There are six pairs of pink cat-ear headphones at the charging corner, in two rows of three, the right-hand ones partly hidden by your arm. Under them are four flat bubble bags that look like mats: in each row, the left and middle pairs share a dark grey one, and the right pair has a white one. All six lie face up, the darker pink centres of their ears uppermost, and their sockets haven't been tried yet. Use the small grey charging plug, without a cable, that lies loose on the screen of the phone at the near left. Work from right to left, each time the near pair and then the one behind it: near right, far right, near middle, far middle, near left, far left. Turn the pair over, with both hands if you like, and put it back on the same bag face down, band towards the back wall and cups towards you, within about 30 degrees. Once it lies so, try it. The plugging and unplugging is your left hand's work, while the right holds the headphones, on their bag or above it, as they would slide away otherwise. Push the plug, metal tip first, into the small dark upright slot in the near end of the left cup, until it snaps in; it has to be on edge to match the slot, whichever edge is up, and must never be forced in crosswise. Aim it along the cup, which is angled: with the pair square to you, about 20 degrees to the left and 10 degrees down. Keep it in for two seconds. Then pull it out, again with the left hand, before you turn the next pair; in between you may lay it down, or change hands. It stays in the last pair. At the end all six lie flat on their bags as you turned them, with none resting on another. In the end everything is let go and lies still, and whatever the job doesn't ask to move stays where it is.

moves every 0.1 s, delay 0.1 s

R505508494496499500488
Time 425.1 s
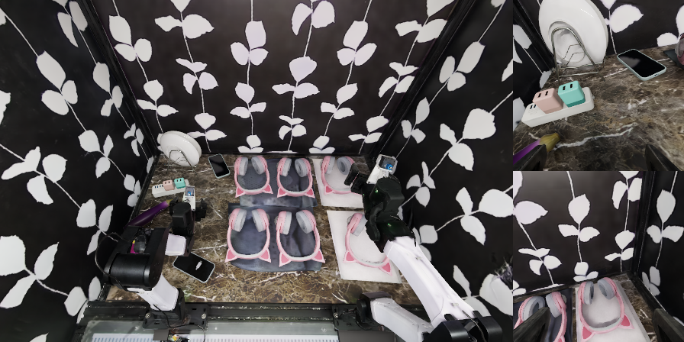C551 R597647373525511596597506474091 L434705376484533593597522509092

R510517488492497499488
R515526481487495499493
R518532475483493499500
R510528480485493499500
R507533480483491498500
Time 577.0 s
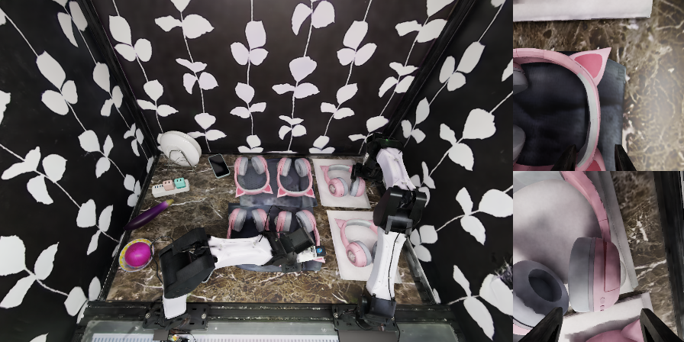C551 R619700396513598513595492468069 L537713318544588519509516402037

L513515506
L513511506502500497500
L511508506502500497500
L509508505
L507509504
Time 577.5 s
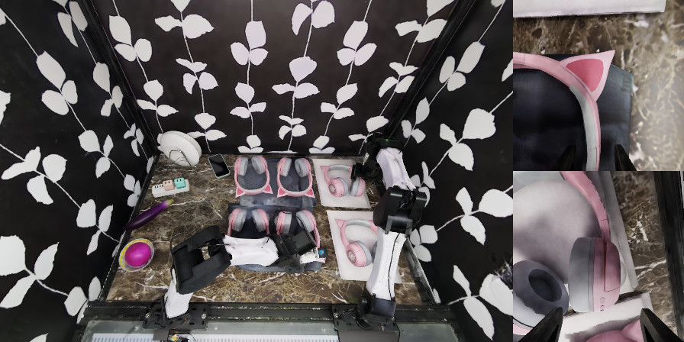C551 R619700396513598513595492468069 L541719320545587519510517402037

L506510504
L506509504
L506508504
L505505503
L503503503
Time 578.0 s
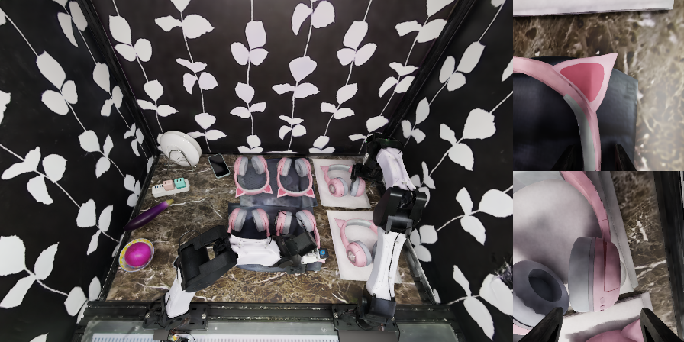C551 R619700396513598513595492468069 L543723321546587519510517402037

L502501502
L501501502
L501501502
L501501502
L501502502
L500502501
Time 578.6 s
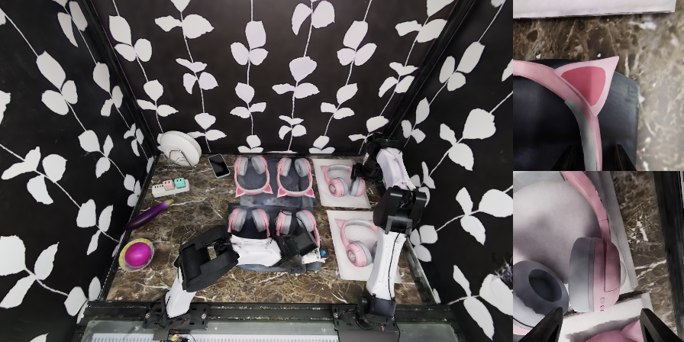C551 R619700396513598513595492468069 L543722321546586520510517402037

L499502501
hold
hold
hold
L500500500500500501462
L500500500500500501463
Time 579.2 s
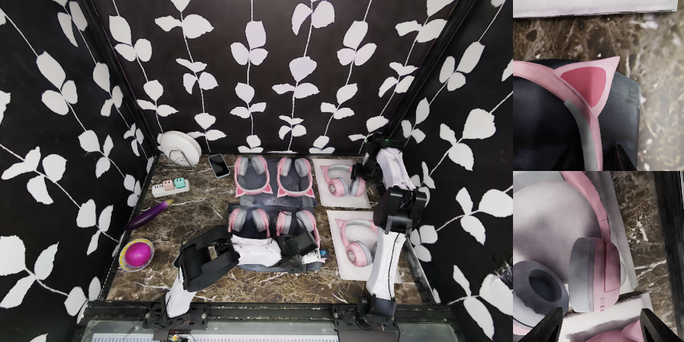C551 R619700396513598513595492468069 L544723321546587520510518402016

L500500499500500501484
L499501499499500500485
L499501499499500500485
L499501499499500500485
L499500498
hold
R500485500502500500500 L499485499
R500471500504500499500 L499470499
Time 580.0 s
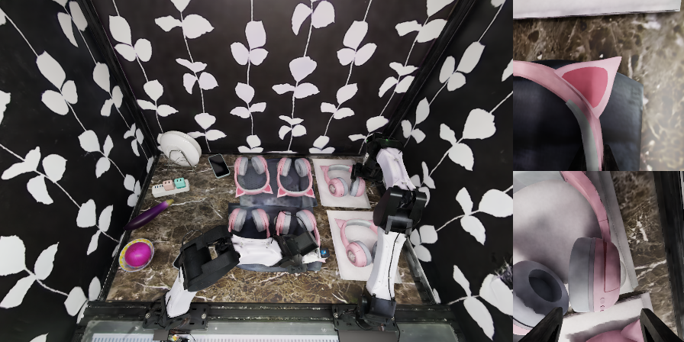C551 R619700396513598513595492468069 L544723322546587521510518402015

R496455496508498500500 L498450500496499498490
R491445491511496501500 L498431502494497495490
R482450479515491505500 L499424504489495488490
R474455474519487508500 L500424509485493483490
R469464474522483510510 L498433509482492481490
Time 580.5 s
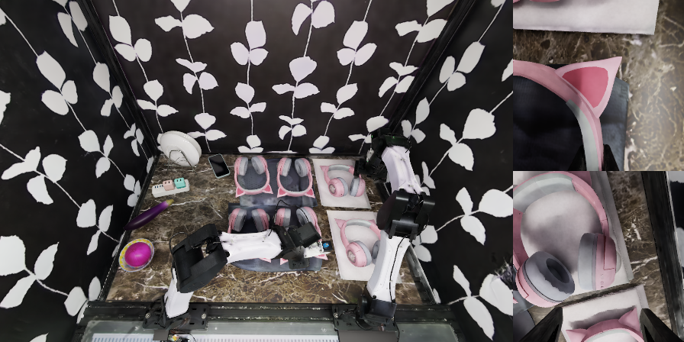C551 R617690392511597521596495471069 L543709321546588513512508401015

R467468485526482511510 L498442506479492482490
R468472490527481511506 L500443502478493481490
R468473490527481512500 L502439500479493479490
R468471490528481512500 L503434500479493478490
R467469488528481512500 L501433500478493478490
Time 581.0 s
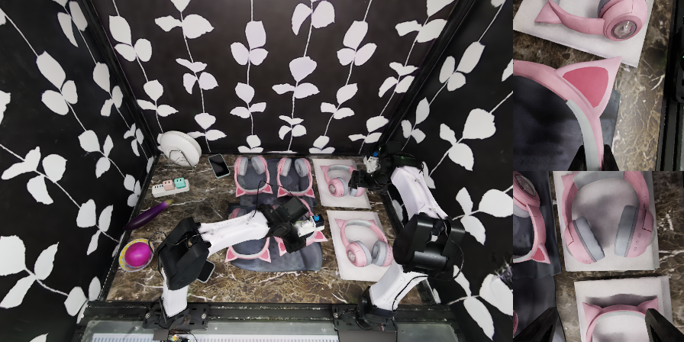C551 R605684380493591541599513490079 L541695326559580498524480405015

R466468487528480512500 L501434499478493478490
R466468486528480512500 L500435499478493478490
R466469484528480512500 L499434498477493478490
R465469483527480512500 L500432499477493478490
R464468482527479512500 L500431500477494477490
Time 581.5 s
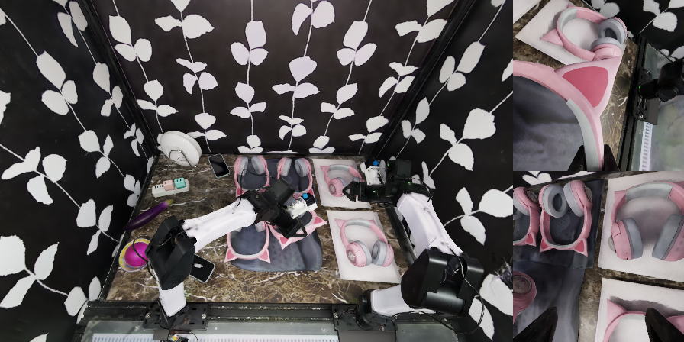C551 R593679371471575559596526513079 L540680329574565486530449419015

R464468481528479512500 L500429500478494476490
R464469478527479512500 L500427500480494475490
R464469477527479512500 L501424500482495474490
R464467476527479512500 L500424500483495474490
R464468475527479512500 L498427500482495474490
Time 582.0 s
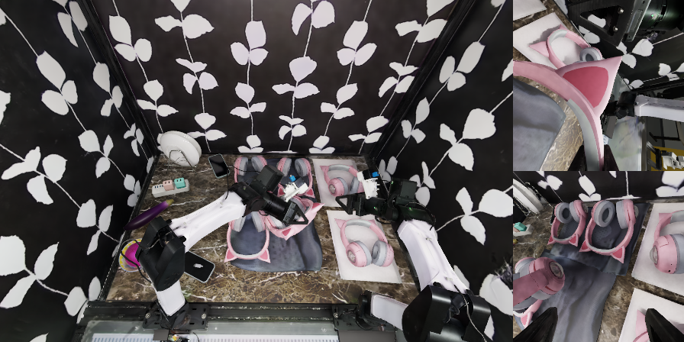C551 R581674362449554567586533539079 L539664332587545481528422444015

R464469473527479512500 L496430500481495475490
R464469472527479512500 L495430500482495475490
R465469472526479513500 L495427500483496475490
R466469472525480512500 L494426499485496475490
R474472479520484509500 L494435496491498479490
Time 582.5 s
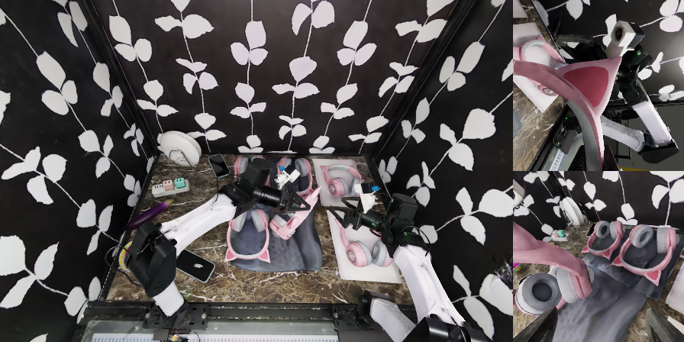C551 R569669354430528566572530563079 L539649336596522484517405473015

R478474481517487508500 L492439495493498480490
R482476484515489506500 L491443495495498482490
R483481483513489506500 L490447495496498483490
R486483485511490505500 L490451495498498485490
R490486489509493503500 L490454494500498486490
